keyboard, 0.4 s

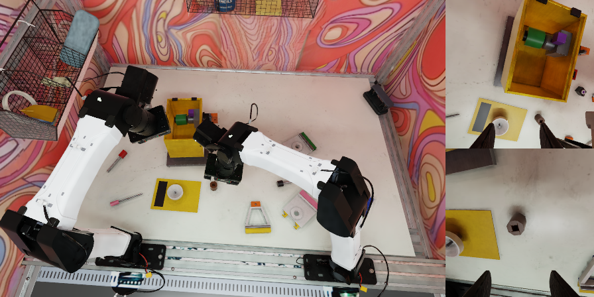R -13 750 307, -18 98 1, 97 18 -14, 52. L -176 617 397, 11 91 40, 94 -23 25, 42. Camera 853, 0 88 48, 100 0 0

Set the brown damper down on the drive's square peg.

R> a14 f14 s11 i8 q8 l6 L> a10 f5 s26 i6 e12 j6
